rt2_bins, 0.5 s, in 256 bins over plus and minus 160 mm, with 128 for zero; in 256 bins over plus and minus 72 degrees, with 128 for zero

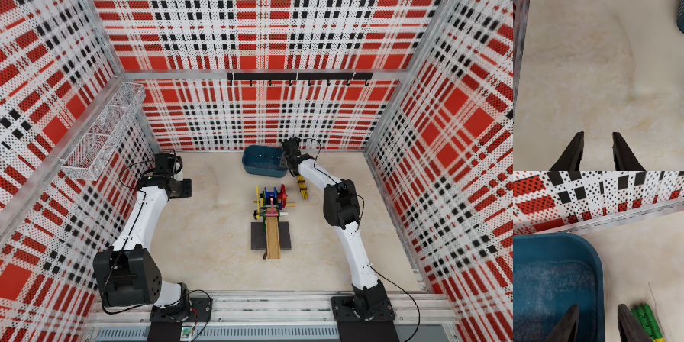R 624 -118 70, 72 -4 -70, -17 -98 -12, 35. L 365 328 195, 53 4 -85, 7 -100 0, 27. Camera -125 52 895, 64 0 -77, -1 -100 0

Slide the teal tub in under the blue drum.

0 130 128 126 128 128 128 155 128 128 128 128 128 128 178
